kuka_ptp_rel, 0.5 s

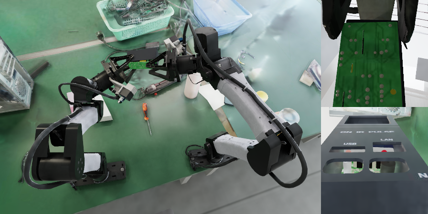R joints 16 61 59 -26 -58 61, 231 -11 340, 21 95 -25, 3 -26 -96, 35. L joints -9 74 26 74 57 63, 280 45 326, 36 -90 25, 4 -26 -97, 41. Camera -197 41 865, 47 -10 -88, -16 -99 2

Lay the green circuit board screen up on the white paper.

R: PTP_REL {A1 1.57, A2 -2.83, A3 -2.31, A4 0.63, A5 1.36, A6 1.36}
R: GRIP(23.5)
L: PTP_REL {A1 -0.06, A2 -0.08, A3 -0.02, A4 -0.11, A5 -0.04, A6 0.07}
L: GRIP(27.9)
